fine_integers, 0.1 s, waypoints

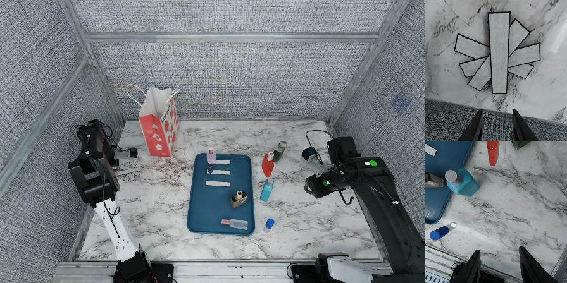R 238 -269 214, 31 14 -94, 42 -91 1, 44. L 412 502 62, 3 2 -100, -97 -24 -3, 34. Camera -119 58 896, 63 1 -78, 1 -100 -1
23763,-26858,21414,-29594,-6531,-5151,4351,41179,50214,6243,-24503,19120,-184,3379

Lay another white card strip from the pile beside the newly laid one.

23757,-26870,21510,-29629,-6507,-5169,4362,40561,50771,4152,-24714,19427,199,3314
